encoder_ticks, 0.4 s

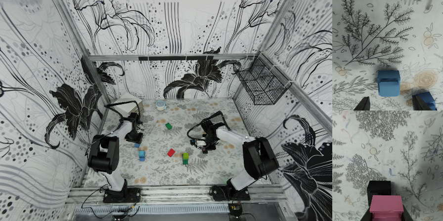R joints 20 94 56 -51 -1 -70, 260 -209 52, 2 3 -100, 100 -1 2, 31. L joints -9 100 66 -54 3 8, 307 258 58, 3 -2 -100, -29 -96 1, 48. Camera -119 54 906, 64 0 -77, -2 -100 -1
2279,3112,2690,1462,2038,1252,31,1943,3183,2796,1428,2080,2136,48

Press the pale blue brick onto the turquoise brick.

2285,3113,2677,1452,2044,1254,0,1943,3216,2782,1444,2072,2136,48
